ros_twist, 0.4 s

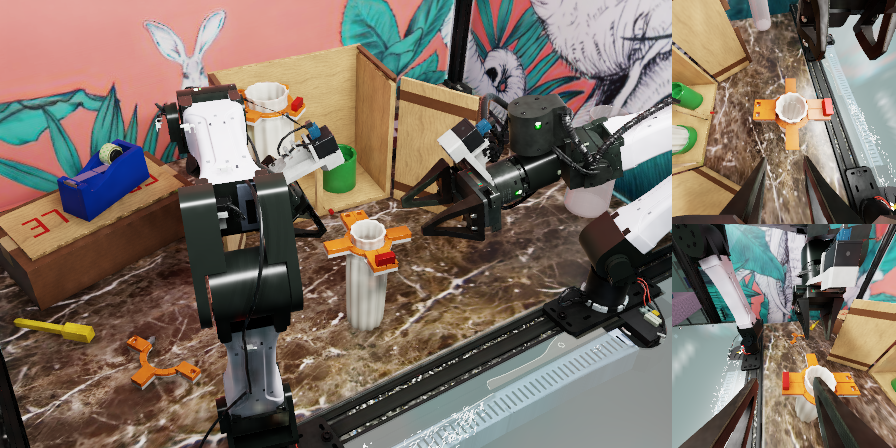R 94 9 237, 17 97 -20, 98 -17 2, 59. L 186 126 214, -10 -69 -72, -99 17 -2, 40. Camera -474 480 797, 67 -40 -62, -51 -86 0

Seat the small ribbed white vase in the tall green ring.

right_twist: {linear: {x: 0.000, y: 0.000, z: 0.000}, angular: {x: 0.00, y: 0.00, z: 0.00}}
right_gripper: {position: 0.060}
left_twist: {linear: {x: 0.005, y: 0.004, z: 0.008}, angular: {x: 0.00, y: 0.00, z: 0.02}}
left_gripper: {position: 0.040}
